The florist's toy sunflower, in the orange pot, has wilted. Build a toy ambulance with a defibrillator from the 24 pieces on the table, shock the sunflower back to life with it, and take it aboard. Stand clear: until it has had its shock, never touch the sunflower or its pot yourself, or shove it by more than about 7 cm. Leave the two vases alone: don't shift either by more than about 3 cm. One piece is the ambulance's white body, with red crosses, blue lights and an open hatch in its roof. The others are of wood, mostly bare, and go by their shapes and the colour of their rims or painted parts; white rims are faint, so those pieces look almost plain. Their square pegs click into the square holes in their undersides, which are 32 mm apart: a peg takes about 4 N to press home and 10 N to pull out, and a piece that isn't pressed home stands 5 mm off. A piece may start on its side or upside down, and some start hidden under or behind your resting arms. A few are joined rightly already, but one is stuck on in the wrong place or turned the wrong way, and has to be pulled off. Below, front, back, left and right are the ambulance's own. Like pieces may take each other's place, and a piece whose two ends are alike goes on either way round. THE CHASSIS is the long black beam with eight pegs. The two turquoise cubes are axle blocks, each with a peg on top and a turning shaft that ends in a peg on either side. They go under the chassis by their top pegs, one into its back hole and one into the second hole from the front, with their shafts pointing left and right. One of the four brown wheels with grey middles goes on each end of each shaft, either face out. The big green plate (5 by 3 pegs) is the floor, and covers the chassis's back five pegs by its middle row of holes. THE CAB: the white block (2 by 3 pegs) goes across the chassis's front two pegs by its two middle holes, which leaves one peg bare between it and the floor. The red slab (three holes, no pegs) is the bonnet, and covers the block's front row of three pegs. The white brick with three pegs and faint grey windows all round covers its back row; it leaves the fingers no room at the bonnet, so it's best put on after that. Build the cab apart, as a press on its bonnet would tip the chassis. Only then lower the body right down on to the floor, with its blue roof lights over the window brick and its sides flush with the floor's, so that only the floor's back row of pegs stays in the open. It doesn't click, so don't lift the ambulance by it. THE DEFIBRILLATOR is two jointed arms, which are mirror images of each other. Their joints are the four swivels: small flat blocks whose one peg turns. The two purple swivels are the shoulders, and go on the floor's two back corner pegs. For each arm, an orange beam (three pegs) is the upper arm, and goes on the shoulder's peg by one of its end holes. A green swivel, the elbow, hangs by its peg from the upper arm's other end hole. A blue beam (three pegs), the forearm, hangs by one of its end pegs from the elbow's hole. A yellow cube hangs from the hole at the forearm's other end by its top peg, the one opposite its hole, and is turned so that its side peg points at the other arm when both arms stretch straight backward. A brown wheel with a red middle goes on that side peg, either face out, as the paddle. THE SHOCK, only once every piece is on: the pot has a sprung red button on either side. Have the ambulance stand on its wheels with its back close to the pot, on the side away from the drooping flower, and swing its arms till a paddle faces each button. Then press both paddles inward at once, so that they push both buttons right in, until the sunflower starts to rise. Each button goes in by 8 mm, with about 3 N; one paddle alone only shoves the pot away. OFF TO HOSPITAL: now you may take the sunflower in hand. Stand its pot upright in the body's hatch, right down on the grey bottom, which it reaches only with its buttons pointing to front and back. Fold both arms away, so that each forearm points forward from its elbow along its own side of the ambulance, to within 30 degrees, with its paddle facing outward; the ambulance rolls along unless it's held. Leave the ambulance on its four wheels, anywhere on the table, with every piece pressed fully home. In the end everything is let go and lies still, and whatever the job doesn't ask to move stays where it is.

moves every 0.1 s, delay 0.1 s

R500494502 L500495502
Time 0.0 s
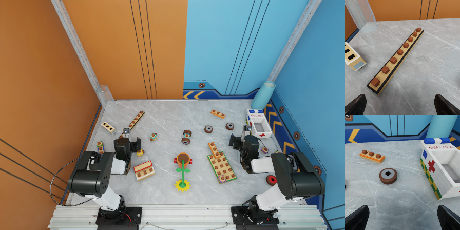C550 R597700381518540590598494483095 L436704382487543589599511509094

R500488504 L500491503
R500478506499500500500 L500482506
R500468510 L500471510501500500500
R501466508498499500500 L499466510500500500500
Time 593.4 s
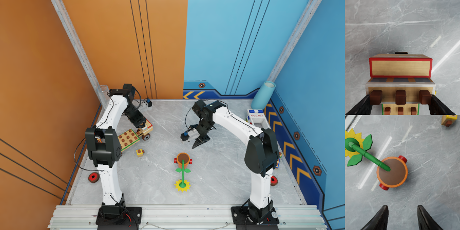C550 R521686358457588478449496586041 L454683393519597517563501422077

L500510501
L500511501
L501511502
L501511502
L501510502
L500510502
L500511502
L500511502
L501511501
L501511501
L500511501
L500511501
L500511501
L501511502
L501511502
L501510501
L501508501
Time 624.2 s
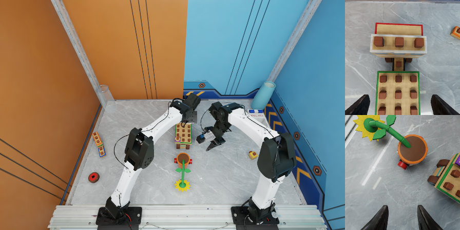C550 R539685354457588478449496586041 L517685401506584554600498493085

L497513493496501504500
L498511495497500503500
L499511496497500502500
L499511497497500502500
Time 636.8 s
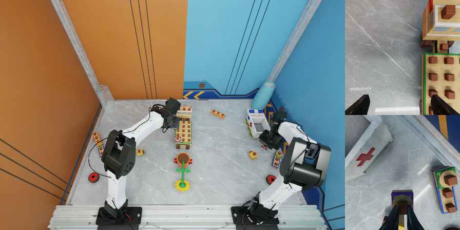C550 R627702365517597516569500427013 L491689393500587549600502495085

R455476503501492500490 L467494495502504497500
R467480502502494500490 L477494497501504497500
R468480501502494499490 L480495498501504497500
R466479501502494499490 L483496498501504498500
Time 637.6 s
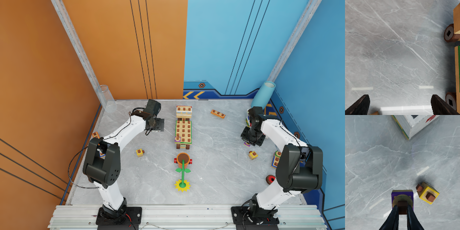C550 R601697367514597518581499441012 L472687390501587550600502495085

R459477504503493500490 L493498498501503498500
R466478504503494500490 L494498498500502498500
R468479503503494500490 L497498499501502498500
R466479503502494500490 L501498500501502498500
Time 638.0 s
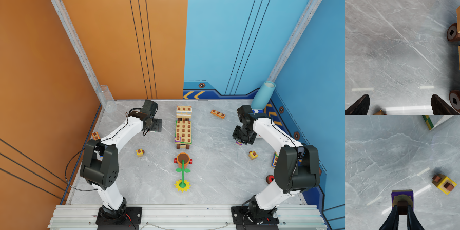C550 R589694368512597520585500448012 L469687389502586550600502494085

R459479503502493500490 L502499500500502498500
R466482503502494500490 L502498501
R468486501500495500490 L502498501
R467488501499494499490 L502498501
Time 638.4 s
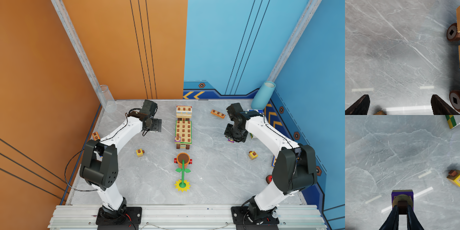C550 R577690369510597523590502455012 L469687389502586550600502494085

R460487502499493499490 L502498501
R466487502500493499490 L501498501
R468487501500494499490 L501498501
R468487501499494499490 L501498501
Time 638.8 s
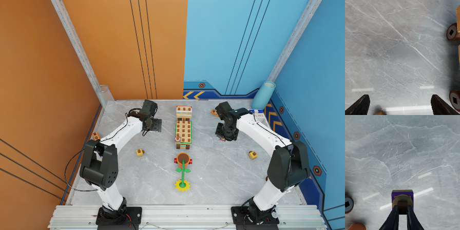C550 R566688370508597524593501463012 L469687389502586550600502494085

R461486502499493499490 L501498501
R466488500499494499490 L501498501
R468489499499494499490 L501498501
R467488499499494499490 L502498501
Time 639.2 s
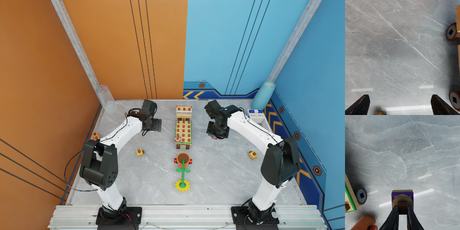C550 R554686371506597524595501470012 L469688389503587550600501493085

R460486501500492499490 L502498501
R467488499500493499490 L501498501
R469489498499493499490 L501498501
R468489499499494498490 L500498501
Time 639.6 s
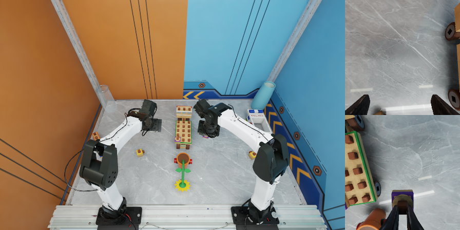C550 R542684372504597525598501478012 L470688389504587550600500492085

R462488501499493498490 L500498501
R468490498499493498490 L500498501
R475495496499494498490 L500498501
R482499496499495498490 L500498501
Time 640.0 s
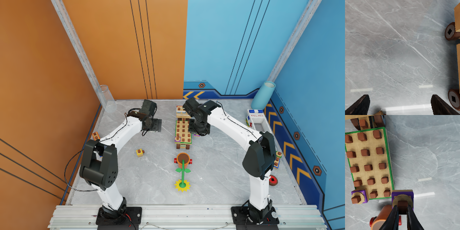C550 R531682373502597526599502485012 L470688389504587550600500492085

R482500498499496498490 L500498501
R482500498499496499490 L500498501
R485499498500496499490 L500498501
R491500498 L500498501
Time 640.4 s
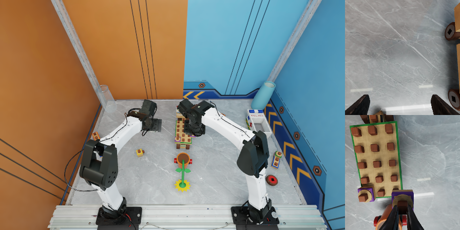C550 R526684373502597525599500489012 L470688389504587550600500492085

R495501498 L500498501
R496503499 L500498501
R497506500
R497508499
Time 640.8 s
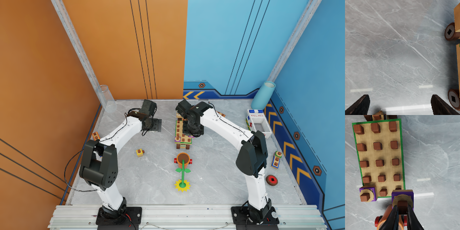C550 R525685373502597525599500490012 L470687389504587550600500492085

R497506499
R497502499
R497499500
R497498499
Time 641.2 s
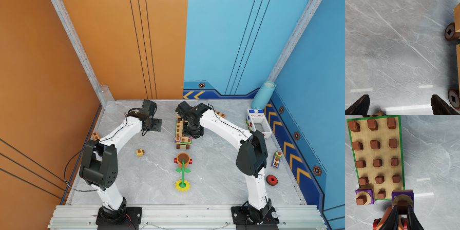C550 R525687373502597525599500490012 L470687389504587550600500492085

R497498499
R497498499
R497498498
R498498499
R498498498
R498498499
R498498498
R498498498
R498498498
R498498498
R498498498
R498498499
R499498499
